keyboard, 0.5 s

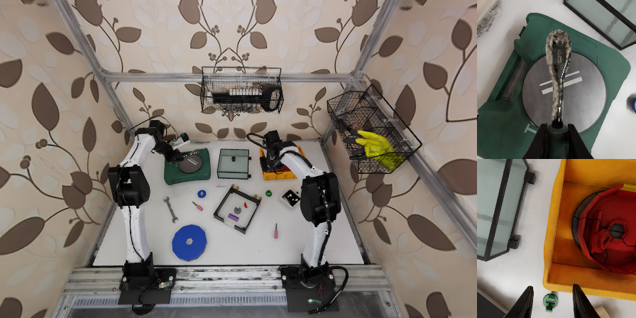R 145 773 575, -8 94 34, 98 1 21, 41. L -291 767 633, 41 88 24, 57 -4 -82, 21. Camera 885, 0 78 63, 100 0 0

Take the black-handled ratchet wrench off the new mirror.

R> a39 f5 s53 k7 q2 l1 x9 L> a42 r17 s3 q13 x11
